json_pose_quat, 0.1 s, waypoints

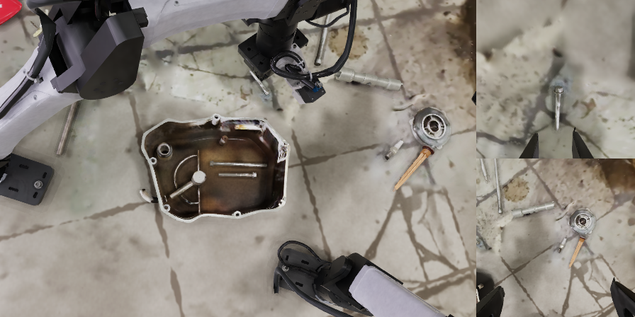R 274 -359 311, 45 -1 -89, -1 -100 0, 92. L 323 -74 67, -6 -17 -98, -84 55 -4, 26. Camera 2 0 698, 23 -11 -97, 31 -93 18
{"right": {"position": [0.274, -0.359, 0.311], "rotation": [0.002, 0.973, -0.004, 0.231], "gripper": 0.092}, "left": {"position": [0.323, -0.074, 0.067], "rotation": [0.067, 0.473, -0.876, 0.060], "gripper": 0.026}}

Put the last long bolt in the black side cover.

{"right": {"rotation": [0.002, 0.973, -0.004, 0.232]}, "left": {"position": [0.325, -0.066, 0.028], "rotation": [0.077, 0.468, -0.880, 0.034]}}
